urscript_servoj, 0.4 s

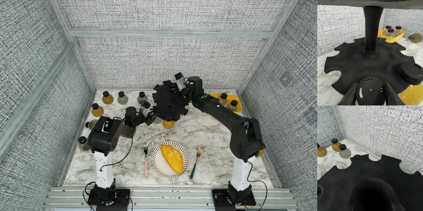R joints 25 113 94 -4 -16 -5, 518 -16 252, 69 61 -39, 66 -75 -1, 38. L joints -13 116 50 55 40 5, 447 82 119, 57 -81 -16, -81 -58 5, 41. Camera -126 66 888, 63 0 -77, 0 -100 0
servoj([0.4286, 1.9679, 1.6409, -0.0771, -0.2708, -0.0948]) # right
rq_move(152) # right
servoj([-0.2333, 2.0329, 0.8721, 0.9528, 0.7009, 0.0845]) # left
rq_move(143) # left

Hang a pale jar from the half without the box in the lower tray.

rq_move(169) # right
servoj([-0.3959, 1.9464, 0.7370, 1.0242, 0.3113, -0.0087]) # left
rq_move(158) # left
